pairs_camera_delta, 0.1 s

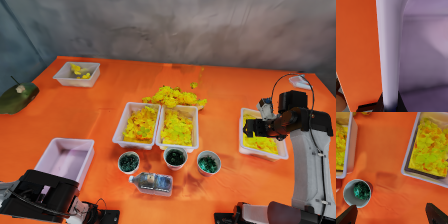R 365 77 636, -3 22 97, 100 3 2, 92. L -526 381 649, -1 51 86, 5 -86 51, 12. Camera 834, 3 -66 -75

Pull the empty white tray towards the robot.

L: position x=+0 y=+0 z=+0 rotation rx=-0.1 ry=+0.0 rz=+0.0 grip=-4
